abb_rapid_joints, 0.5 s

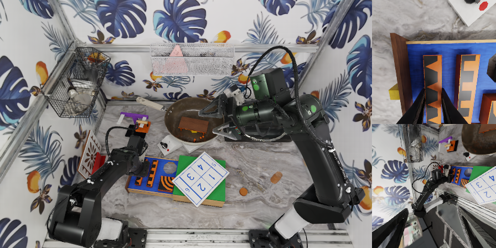R joints 36 94 133 -78 -35 58, 243 -20 456, 18 84 -51, 0 -52 -85, 92. L joints -7 79 46 -42 -1 -3, 267 254 66, 26 -4 -97, -13 -99 0, 26. Camera -122 54 902, 62 0 -78, 0 -100 1
T_ROB_R: MoveAbsJ [36.4,94.2,133.0,-77.6,-35.0,58.1], vmax, fine, tool0;
T_ROB_R: g_MoveTo 91.7;
T_ROB_L: MoveAbsJ [-7.4,79.3,46.2,-41.6,-0.8,-3.3], vmax, fine, tool0;
T_ROB_L: g_MoveTo 25.7;

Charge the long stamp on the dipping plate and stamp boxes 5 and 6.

T_ROB_R: MoveAbsJ [41.2,94.5,125.5,-63.8,-35.3,71.8], vmax, fine, tool0;
T_ROB_R: g_MoveTo 92.8;
T_ROB_L: MoveAbsJ [-7.5,78.5,46.1,-41.7,-0.9,-3.4], vmax, fine, tool0;
T_ROB_L: g_MoveTo 0.0;
